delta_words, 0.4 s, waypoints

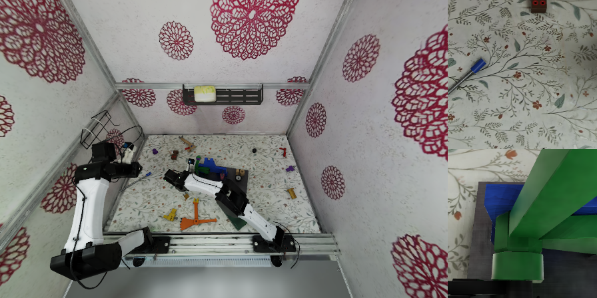R -183 811 467, 10 70 71, 99 1 -16, 17. L -408 616 389, 4 82 57, 100 0 -6, 25. Camera 887, 0 77 64, 100 0 0

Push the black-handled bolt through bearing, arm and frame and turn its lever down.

R up 15 near 13 open 10 L right 0 close 1
